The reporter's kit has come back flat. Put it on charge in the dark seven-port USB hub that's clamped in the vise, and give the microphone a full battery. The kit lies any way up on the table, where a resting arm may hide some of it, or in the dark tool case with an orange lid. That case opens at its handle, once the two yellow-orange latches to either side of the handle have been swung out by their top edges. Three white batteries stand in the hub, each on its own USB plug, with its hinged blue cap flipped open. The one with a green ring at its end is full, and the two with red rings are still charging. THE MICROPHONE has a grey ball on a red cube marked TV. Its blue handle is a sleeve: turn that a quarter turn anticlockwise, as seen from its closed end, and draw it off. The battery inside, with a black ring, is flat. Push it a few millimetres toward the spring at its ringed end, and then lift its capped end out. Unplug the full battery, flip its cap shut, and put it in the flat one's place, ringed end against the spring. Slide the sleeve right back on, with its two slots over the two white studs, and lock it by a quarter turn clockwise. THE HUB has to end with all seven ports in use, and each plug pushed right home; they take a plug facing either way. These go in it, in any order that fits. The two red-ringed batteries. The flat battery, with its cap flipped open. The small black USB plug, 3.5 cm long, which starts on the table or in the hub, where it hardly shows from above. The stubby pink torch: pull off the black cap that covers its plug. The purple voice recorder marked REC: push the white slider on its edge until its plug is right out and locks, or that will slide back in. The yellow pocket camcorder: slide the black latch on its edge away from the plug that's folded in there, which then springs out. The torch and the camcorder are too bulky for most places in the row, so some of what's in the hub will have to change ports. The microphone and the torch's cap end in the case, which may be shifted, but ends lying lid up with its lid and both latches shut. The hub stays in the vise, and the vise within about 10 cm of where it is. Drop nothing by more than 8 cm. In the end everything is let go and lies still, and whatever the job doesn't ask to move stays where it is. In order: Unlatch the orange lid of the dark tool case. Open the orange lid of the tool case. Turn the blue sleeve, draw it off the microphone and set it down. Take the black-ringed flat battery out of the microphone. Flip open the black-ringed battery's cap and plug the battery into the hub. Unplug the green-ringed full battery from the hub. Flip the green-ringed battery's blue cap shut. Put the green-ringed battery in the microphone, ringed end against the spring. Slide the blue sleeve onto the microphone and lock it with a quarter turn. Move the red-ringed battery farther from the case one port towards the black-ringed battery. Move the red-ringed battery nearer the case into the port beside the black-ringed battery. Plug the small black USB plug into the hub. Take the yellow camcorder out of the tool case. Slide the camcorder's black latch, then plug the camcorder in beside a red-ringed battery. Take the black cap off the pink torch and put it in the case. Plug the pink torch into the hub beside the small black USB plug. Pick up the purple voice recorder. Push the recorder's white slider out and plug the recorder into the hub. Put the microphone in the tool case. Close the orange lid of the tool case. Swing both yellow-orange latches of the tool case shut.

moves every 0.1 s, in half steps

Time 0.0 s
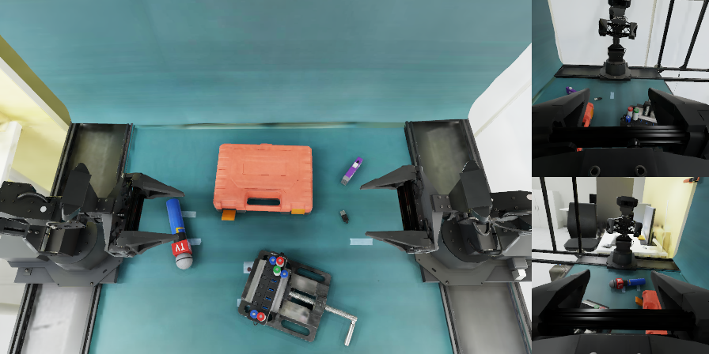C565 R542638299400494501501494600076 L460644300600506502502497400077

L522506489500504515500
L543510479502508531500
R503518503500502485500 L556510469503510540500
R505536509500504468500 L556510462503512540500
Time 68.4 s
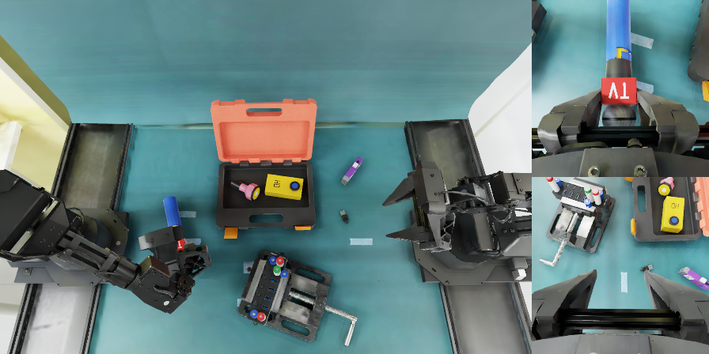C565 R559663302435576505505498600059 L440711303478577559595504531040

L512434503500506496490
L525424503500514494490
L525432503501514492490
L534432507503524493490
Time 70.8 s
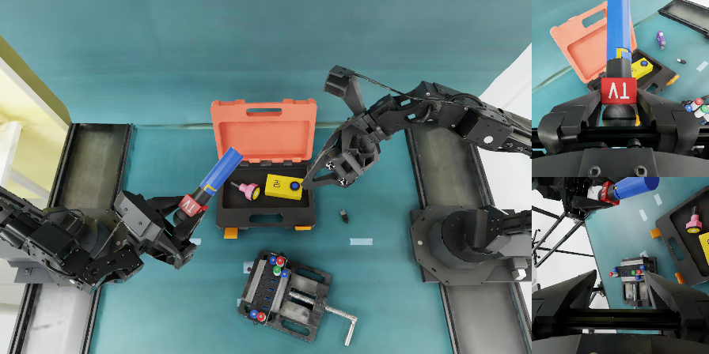C565 R515627312430569481536557574059 L463656311554547570575510435040

R435444523475508509500 L517446490524526495490
R434446525475506509500 L515444489524526495490
R438452525475506509500 L513446490524524495490
R460458514484504508500 L513460490517518494490
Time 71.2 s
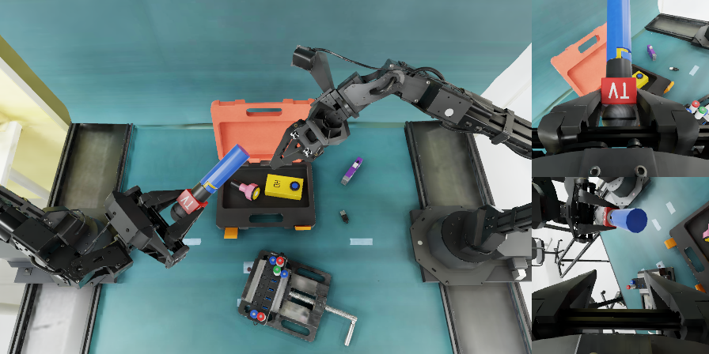C565 R503623318428564475539568562059 L465648310563538568567518428040

R468464509485502509500 L511464489515514495490
R469466502487500510500 L509466489515514495490
R471470503488500508500 L508466490515514495490
R477468504491500507500 L509468489512512496490
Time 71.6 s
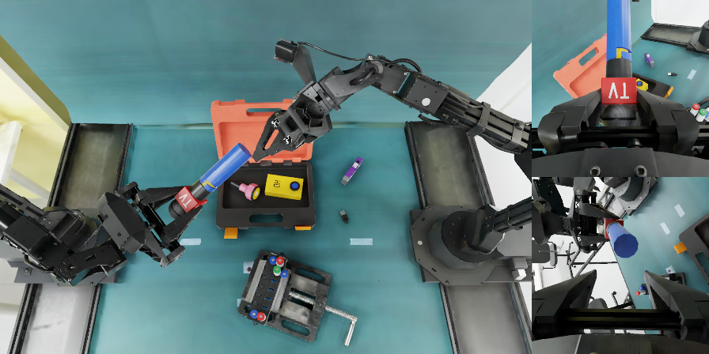C565 R496622320427561471538573556059 L465644310567532567563523426040

R482468501493500508500 L507470492510510496490
R487466499494500509500 L506474490508510497490
R490468498495500507500 L506474490508508497490
R493466497495500507500 L506478490508508497490
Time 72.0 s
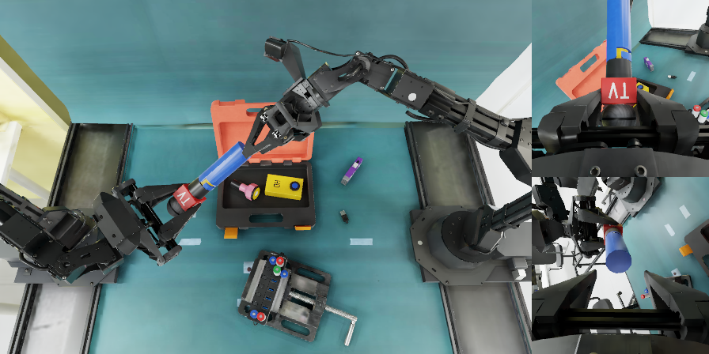C565 R493622321426560468539575553059 L465642310569530566561525425040

R492466499495500507500 L509478489509508495490
R494466498496500509500 L508478490509508495490
R500468496497500507500 L508482490508506497490
R502466494499500508500 L506486490503506497490
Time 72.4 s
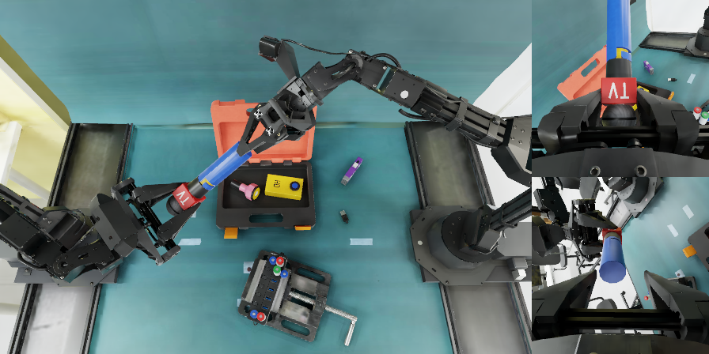C565 R491622321426559467539577551059 L465640310570527566560527425040

R507466494501500507500 L506488491
R507468494501500507500 L506488491
R507466494501498507500 L508488490
R507468494501498507500 L508490490
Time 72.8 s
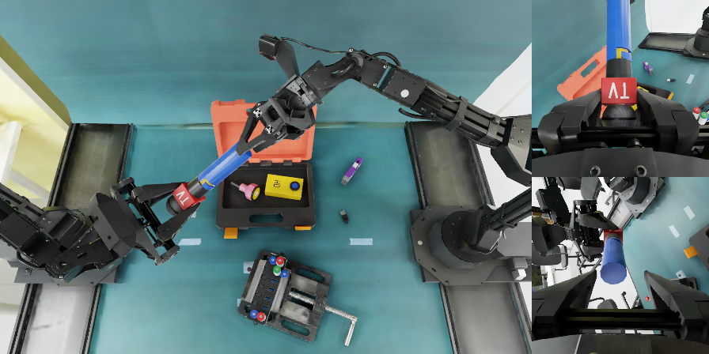C565 R490621321426558467538577551059 L465640310571527565559527424040

R509474495500500506500 L506490491
R508480497 L504492495
R508482497 L504494495
R505490498 L503492497
